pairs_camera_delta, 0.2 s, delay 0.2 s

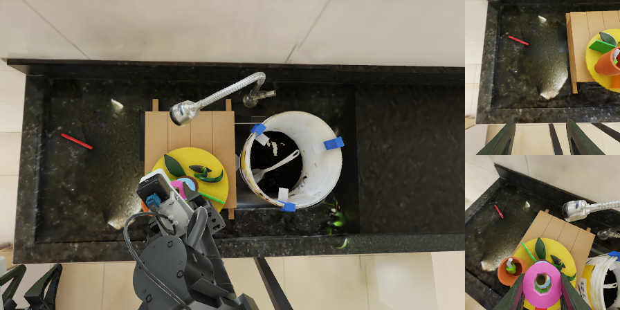R -99 69 391, -41 -56 72, 86 -49 11, 39. L -345 207 392, -5 -50 87, 100 1 7, 60. Camera 692, 6 -8 -99

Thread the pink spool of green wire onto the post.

R: position x=+1 y=+1 z=+11 rotation rx=-0.2 ry=-0.3 rz=-0.2 grip=-39 | L: position x=+0 y=+0 z=+0 rotation rx=+0.1 ry=+0.0 rz=+0.1 grip=-1
